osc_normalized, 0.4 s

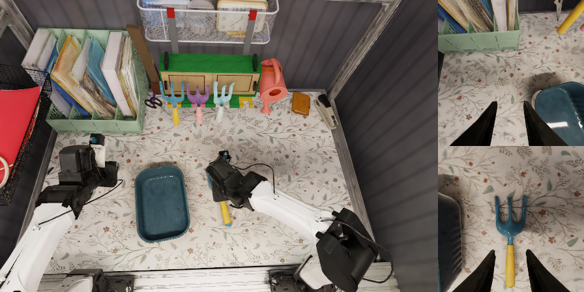R 286 -73 82, 36 12 -92, 17 -98 -6, 46. L 339 289 149, 64 -6 -77, -9 -100 0, 44. Camera 12 -1 908, 46 -7 -89, -4 -100 5

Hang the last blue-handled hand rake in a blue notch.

[-0.108, -0.004, -0.013, -0.002, 0.145, 0.019, 0.02, 0.000, 0.000, 0.000, 0.000, 0.000, 0.000, 0.06]
